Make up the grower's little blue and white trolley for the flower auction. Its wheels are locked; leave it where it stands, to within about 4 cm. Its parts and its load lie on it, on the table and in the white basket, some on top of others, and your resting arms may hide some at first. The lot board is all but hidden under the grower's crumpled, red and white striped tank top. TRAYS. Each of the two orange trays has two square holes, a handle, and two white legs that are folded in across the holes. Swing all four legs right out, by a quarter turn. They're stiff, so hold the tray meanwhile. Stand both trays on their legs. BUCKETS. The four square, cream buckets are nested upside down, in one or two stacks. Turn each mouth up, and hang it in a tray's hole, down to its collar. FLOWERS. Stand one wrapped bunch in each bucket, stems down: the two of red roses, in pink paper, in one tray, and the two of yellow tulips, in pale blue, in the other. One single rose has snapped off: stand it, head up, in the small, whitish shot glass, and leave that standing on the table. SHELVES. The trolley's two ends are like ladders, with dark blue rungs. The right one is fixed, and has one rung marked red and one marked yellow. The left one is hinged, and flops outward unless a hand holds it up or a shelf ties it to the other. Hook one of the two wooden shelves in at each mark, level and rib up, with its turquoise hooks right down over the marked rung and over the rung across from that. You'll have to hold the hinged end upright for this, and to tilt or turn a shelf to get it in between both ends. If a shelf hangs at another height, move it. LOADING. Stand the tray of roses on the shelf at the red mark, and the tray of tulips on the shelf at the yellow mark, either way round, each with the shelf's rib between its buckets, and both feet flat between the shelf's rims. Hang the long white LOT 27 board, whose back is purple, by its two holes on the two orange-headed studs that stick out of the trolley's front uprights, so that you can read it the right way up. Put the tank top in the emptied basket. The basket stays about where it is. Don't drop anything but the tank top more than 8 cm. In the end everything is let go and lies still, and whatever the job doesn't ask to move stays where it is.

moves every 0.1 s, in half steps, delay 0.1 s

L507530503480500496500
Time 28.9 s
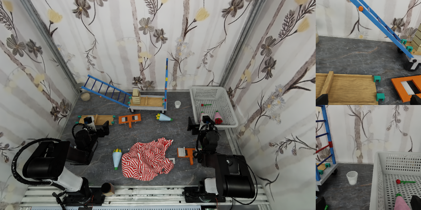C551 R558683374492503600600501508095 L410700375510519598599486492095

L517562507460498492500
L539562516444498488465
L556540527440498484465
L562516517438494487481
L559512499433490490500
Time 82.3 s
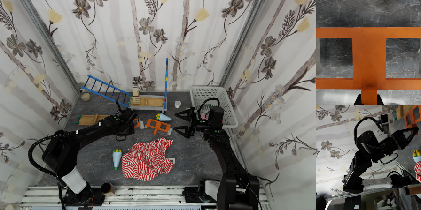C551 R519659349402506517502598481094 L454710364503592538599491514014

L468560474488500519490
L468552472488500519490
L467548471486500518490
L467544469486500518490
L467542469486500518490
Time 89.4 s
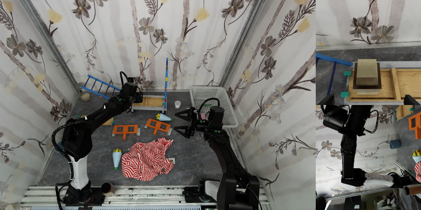C551 R519659349402505517502598481094 L461678415506555583600499494081

L503538566501500498500
L506540570
L508536564
L512518548
L514502540507502499500
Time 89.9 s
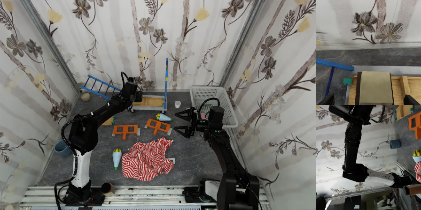C551 R519659349402505517502598481094 L460686423504557582600499496081

L515494528507502499500
L512492522506502500500
L510494517
L510498517
L510500517
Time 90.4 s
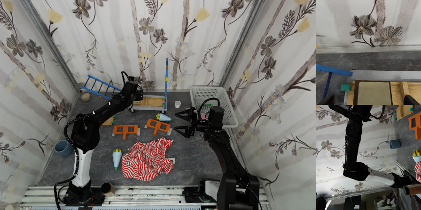C551 R519659349402505517502598481094 L460686426505556583600498496081

L510500517
L508502512
L504502506
L503498503
L501494503
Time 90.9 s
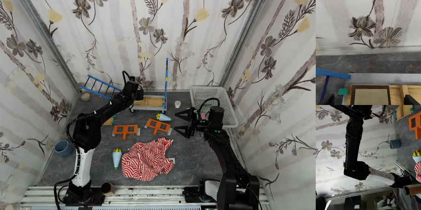C551 R519659349402505517502598481094 L461687427505556583600499495081

L501496503
hold
hold
hold
R497496518519504495500
R495492537539508490500
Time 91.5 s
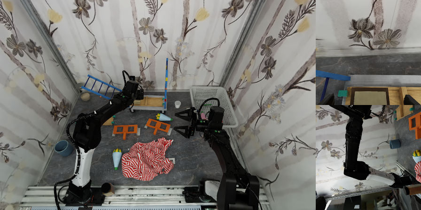C551 R519659349402505517502598482094 L461686428505555583600499495081

R490486567566514482500 L498500499498500499460
R484478591588518476500 L498500499498500499460
R476468605603520471500 L501500498498500499461
R475462609609522472500 L501504498498500499481
R473458606611524472500 L500506496497500501489
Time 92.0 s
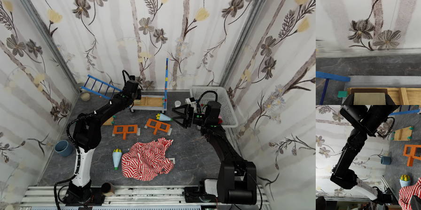C551 R517658362403508525513597518094 L461685428505554584600499495035

R473458606611526472500 L498508495496500500489
R470456603608526473500 L497496492495500502489
R469454602604528474500 L496484490493500501490
R454462589584524481500 L496464488493500501490
R442470578563520485500 L498446488
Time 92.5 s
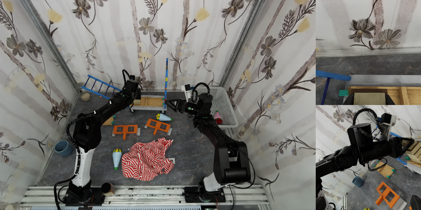C551 R510654380407504537530568567094 L461684428505556583600499495035

R445476555541514491500 L501434470493502497490
R453480539524510495500 L505432450490504492490
R477482525513508499500 L522418436483504463490
R489484517511508500500 L541382426480504433490
R495488513506508500500 L562352428481502405490
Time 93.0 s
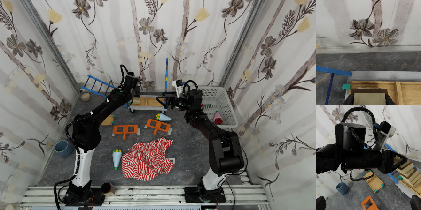C551 R501652388408502540535553577094 L462678424508561579600493495035

R495490511506506500500 L571340432481502388490
R495490511506506500500 L568376431474502390490
R496490509506506500500 L565416432466504395490
R497490507506504502500 L555444430456504402490
R498490506 L550458427450504406490
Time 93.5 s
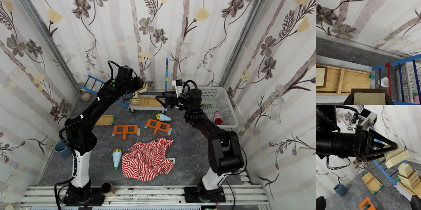C551 R501652389409502542536552577094 L474658416542556571579439502035

R500494504 L546454420445506408490
L546440415443508407490
L541428411444510412490
L535424411442510415490
L523434429458508439490
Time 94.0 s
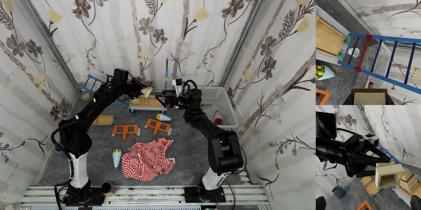C551 R501651390410500543537550578094 L480657406568552551541414532035

L513446449474504459490
L506456466488504476490
L501464472495504485490
L499464476500504489490
L497464477502504490490
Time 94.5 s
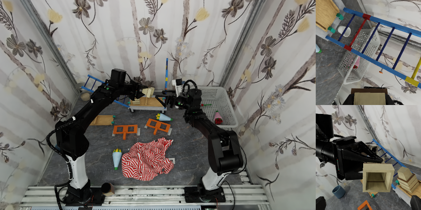C551 R501651390410500543537550578094 L482654401577546544525415546035

L497464477504504491490
L497464477503504493490
L497466481505504493490
L498474488504502495490
L500490494
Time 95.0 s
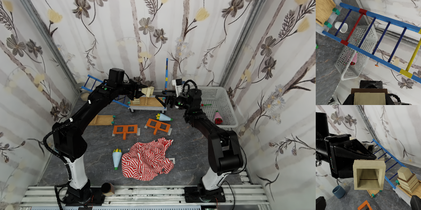C551 R501651390410500543537551578094 L482649399579543543522413545035

L500506500
L501514503
L501512503
L501510503
L501510503
L501510503
L501510503
L501510503
L501508503
L501508503
L501506503
L501508503
L501506503
L501506503
L499506502
L499506502
R487498505500502500500 L499506502
R474494511499504502500 L499506502
R452490517 L499506502
